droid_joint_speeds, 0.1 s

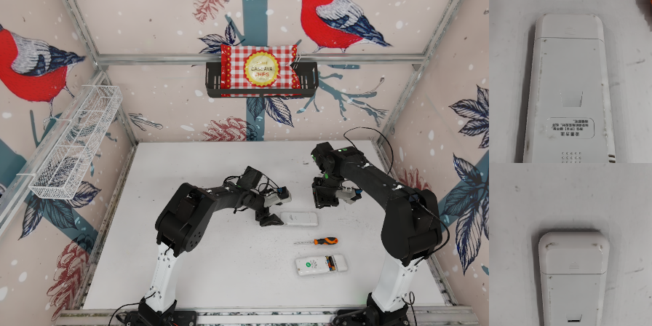R joints 17 109 89 -69 -3 109, 341 -190 104, 0 7 -100, -100 4 0, 16. L joints -34 124 78 -10 45 43, 341 -63 45, -6 -80 -60, -100 4 4, 79. Camera -126 70 885, 64 -1 -77, -1 -100 0

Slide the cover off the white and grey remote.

[0.00, 0.00, 0.00, 0.00, 0.00, 0.00, 0.83, -0.07, 0.15, 0.05, 0.19, -0.05, -0.09, 0.14]
